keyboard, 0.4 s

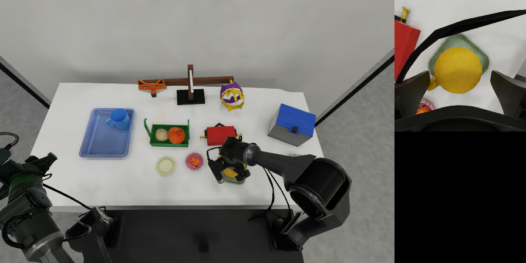R 165 752 238, 23 97 12, 45 0 -89, 97. L -464 527 165, -63 52 58, -68 -1 -73, 28. Camera 859, 2 89 46, 100 -2 0

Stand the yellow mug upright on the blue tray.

R> d6 f30 w3 x40
